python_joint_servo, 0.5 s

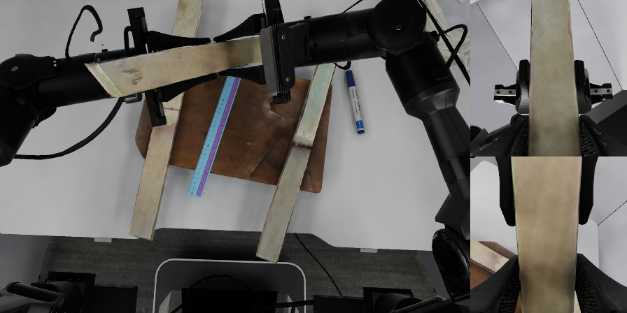R joints 20 108 -99 62 67 -115, 361 13 338, 4 89 -45, 86 19 47, 38. L joints -11 89 -67 -94 64 -42, 339 42 369, 26 -96 -9, 86 19 47, 37. Camera 102 -9 859, 22 1 -98, 4 -100 0
right.servo_j([0.357, 1.880, -1.729, 1.074, 1.175, -1.999])
right.gripper.move(0.038)
left.servo_j([-0.189, 1.559, -1.161, -1.644, 1.117, -0.725])
left.gripper.move(0.037)

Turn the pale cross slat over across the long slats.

right.servo_j([0.357, 1.880, -1.728, 1.063, 1.176, -1.996])
right.gripper.move(0.000)
left.servo_j([-0.188, 1.562, -1.165, -1.644, 1.118, -0.726])
left.gripper.move(0.072)
